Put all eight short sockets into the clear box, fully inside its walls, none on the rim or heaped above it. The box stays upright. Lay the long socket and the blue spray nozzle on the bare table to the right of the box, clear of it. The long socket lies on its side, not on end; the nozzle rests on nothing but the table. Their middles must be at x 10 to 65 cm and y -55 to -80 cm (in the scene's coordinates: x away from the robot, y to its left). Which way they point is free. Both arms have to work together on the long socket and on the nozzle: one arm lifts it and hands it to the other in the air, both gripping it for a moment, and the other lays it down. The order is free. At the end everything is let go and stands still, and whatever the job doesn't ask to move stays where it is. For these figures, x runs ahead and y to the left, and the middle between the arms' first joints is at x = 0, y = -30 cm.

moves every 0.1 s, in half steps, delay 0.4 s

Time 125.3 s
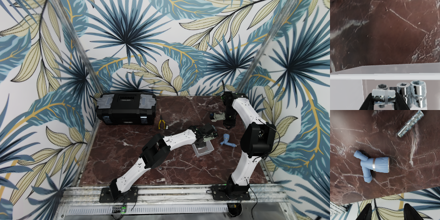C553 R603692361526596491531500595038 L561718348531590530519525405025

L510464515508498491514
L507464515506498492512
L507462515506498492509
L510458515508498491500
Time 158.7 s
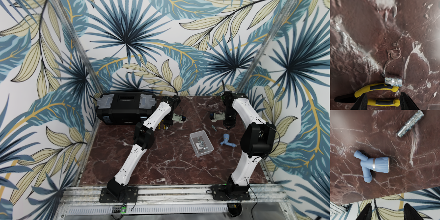C553 R603692361526596491532500595038 L505713377498600503491503400041

L492496488493500498500
L495496491
L499496496
L503488500
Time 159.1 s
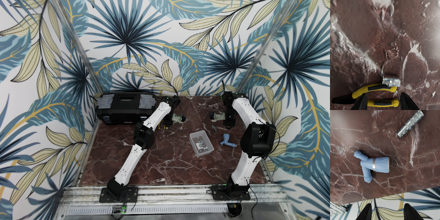C553 R603692361526596491532500595038 L504713377498600501490501400041

L504486502
L503486503
L504486505
L504488505
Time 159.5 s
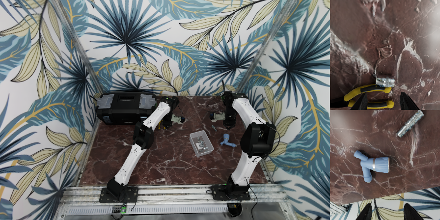C553 R603692361526596491532500595038 L503715375498600497491497400041

L504492505
L504496505
L503498503
L501498504
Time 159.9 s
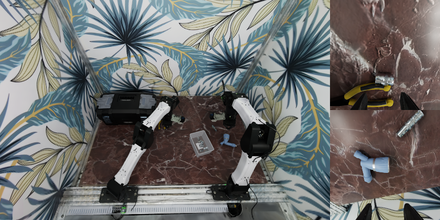C553 R603692361526596491532500595038 L503714375499600498491498400041

L501506502508490501500
L500514497515480503500
L499522498523472502500
L508522512531466500500
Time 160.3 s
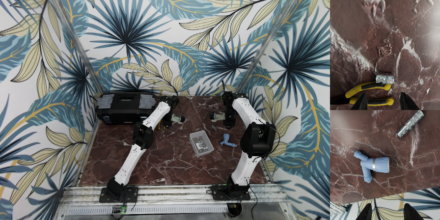C553 R603692361526596491532500595038 L504713375499600498491498400041

L514526522530472498500
L515528527524478498500
L508528525517484499500
L503526519511488501500
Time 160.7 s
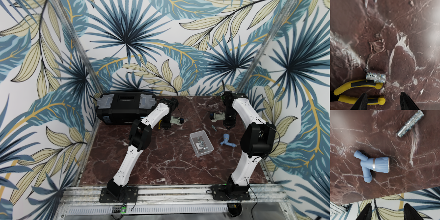C553 R603692361526596491532500595038 L501715371497600502499502400041

L500524513507492502500
L501520510505494503500
L497524505504494505500
L496528501502496506500
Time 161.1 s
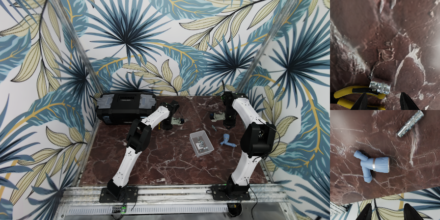C553 R603692361526596491532500595038 L503719373499600510507510401041

L494526500500496506500
L494522500500496506500
L494520500500496506500
L494520500500496506500
